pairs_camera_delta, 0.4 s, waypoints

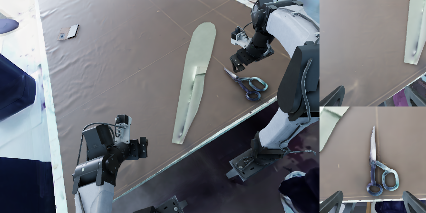R 352 -172 642, 16 30 94, 88 -47 0, 91. L -96 135 592, 25 -7 97, 96 -7 -26, 92. Camera 705, -25 -46 -85

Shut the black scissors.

done
